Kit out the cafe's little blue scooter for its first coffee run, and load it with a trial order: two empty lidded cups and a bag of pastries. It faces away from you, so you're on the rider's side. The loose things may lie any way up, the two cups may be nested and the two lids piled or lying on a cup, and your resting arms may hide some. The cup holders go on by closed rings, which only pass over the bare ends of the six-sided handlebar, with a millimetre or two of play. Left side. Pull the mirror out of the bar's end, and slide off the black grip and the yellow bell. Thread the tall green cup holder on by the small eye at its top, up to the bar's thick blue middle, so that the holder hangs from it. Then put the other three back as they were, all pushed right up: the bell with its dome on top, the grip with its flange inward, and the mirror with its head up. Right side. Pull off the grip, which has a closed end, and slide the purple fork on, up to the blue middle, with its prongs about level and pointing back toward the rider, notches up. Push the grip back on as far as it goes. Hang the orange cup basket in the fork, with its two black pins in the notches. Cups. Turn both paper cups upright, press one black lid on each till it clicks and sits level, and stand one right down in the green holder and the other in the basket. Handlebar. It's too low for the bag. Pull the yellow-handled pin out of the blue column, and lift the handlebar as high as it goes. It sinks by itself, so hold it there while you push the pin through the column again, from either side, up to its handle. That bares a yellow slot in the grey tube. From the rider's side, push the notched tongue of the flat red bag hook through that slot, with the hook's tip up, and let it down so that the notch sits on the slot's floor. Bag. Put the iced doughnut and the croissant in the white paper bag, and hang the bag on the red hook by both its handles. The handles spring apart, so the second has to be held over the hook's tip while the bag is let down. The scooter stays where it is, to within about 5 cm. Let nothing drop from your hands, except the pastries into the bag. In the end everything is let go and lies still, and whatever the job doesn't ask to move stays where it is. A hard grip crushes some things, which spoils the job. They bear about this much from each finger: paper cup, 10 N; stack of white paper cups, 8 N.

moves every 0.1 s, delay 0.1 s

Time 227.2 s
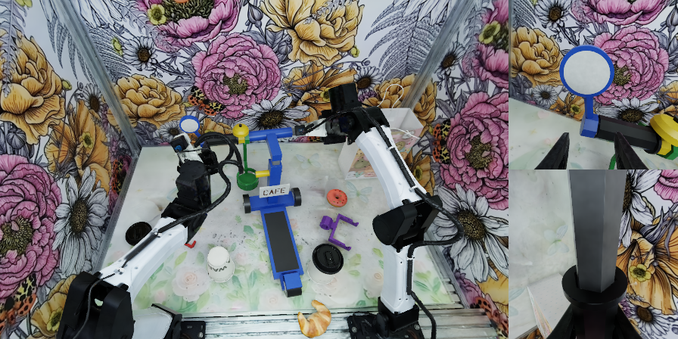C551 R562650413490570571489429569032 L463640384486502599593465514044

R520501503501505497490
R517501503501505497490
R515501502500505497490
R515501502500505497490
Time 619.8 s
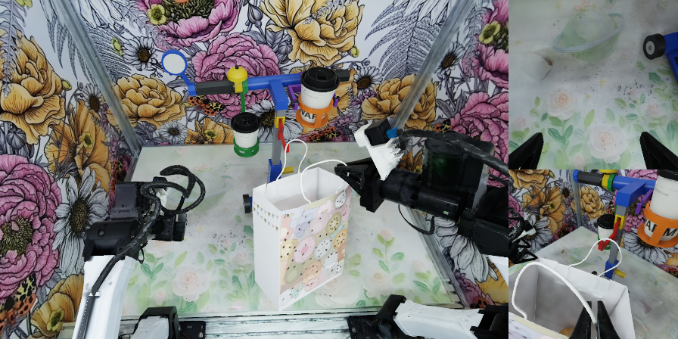C551 R544605333435537566572501570007 L445664333505582557600501490094

R497495502504499503500
R498492501504499503500
R498490500504499503500
R499490500504499503500
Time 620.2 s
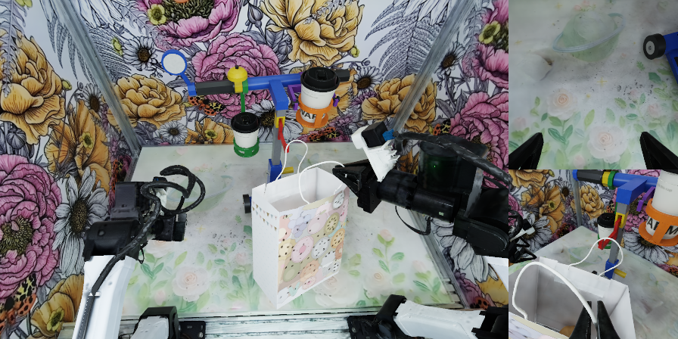C551 R544606333435537566572501570007 L445664333505582557600501490094

R499490500504499503500
R499490500504499503500
R499492500503499503500
R499495500
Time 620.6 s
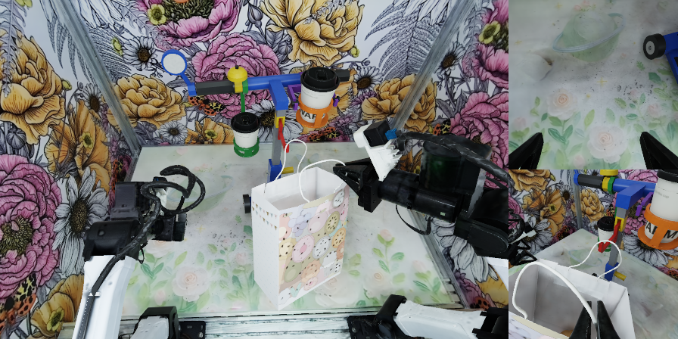C551 R544604333434534567571500570007 L445664333505582557600501490094

R499498500
hold
hold
hold
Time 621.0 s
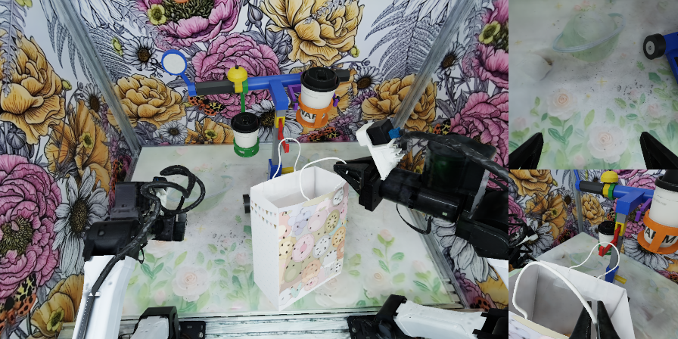C551 R544603333433533567571501570007 L445664333505582557600501490094

hold
hold
hold
hold
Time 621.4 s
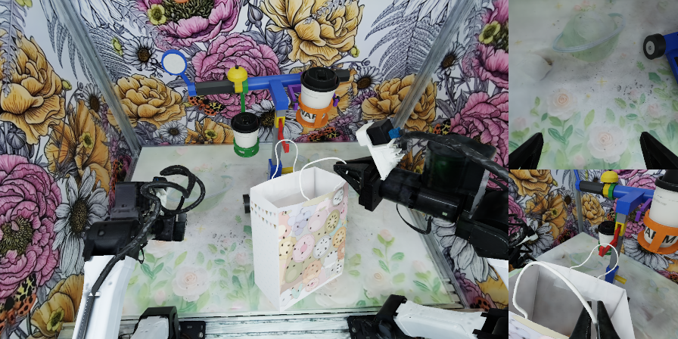C551 R544603333433533567571501570007 L445664333505582557600501490094

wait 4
R496506508498499498500
R493511516497499497500
R489516523496498496500
R487517525497497496500
R486515524497496496500
